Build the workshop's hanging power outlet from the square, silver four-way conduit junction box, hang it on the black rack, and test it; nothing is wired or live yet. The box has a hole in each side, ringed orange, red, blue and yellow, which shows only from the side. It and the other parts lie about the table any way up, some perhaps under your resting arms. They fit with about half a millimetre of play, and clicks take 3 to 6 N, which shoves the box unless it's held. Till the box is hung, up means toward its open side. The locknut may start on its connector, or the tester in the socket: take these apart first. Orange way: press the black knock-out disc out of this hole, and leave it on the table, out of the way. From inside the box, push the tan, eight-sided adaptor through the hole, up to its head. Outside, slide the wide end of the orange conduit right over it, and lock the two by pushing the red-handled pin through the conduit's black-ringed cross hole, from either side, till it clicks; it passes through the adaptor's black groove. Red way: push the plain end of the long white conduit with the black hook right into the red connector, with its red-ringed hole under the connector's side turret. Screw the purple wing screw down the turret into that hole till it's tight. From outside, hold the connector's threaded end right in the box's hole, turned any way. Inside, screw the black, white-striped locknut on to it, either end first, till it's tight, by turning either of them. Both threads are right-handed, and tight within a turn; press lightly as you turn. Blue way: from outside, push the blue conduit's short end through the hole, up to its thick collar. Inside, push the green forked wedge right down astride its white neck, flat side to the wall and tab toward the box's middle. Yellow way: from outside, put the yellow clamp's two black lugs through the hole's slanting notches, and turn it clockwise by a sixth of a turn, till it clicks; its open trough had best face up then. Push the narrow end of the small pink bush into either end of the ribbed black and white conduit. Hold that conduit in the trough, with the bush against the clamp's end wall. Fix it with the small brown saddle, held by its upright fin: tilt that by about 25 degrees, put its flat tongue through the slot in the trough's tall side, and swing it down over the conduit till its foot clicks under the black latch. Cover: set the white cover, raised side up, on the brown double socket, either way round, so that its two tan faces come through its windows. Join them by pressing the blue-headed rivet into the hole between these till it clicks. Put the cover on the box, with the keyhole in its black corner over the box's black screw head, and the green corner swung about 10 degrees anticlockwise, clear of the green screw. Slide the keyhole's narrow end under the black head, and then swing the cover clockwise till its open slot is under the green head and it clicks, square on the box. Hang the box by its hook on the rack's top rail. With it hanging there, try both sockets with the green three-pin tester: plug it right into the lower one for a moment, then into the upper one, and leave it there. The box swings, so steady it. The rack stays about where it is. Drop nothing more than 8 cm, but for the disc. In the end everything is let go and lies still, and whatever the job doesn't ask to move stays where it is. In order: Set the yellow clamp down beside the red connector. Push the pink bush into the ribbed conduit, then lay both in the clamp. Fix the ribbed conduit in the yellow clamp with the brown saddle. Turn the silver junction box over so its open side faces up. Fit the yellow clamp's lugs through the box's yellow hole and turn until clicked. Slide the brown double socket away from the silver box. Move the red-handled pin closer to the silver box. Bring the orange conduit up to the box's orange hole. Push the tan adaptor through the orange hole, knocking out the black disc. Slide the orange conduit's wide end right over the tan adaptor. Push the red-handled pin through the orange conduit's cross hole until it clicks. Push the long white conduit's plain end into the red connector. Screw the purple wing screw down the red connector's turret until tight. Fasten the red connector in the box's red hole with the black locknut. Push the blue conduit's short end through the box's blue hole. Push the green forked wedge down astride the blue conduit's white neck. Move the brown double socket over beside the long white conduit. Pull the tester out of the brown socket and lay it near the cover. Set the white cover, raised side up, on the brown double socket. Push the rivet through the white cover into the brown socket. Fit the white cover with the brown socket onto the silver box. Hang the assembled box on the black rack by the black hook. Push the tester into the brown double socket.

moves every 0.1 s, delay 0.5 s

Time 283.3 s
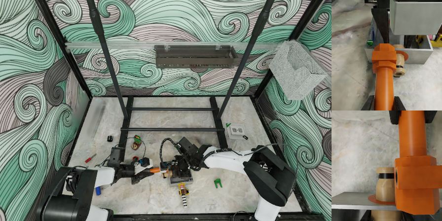C551 R511707315450586492483499599029 L489701317586549516518501402022

L499503499
L499503499
L499503499
L499503499
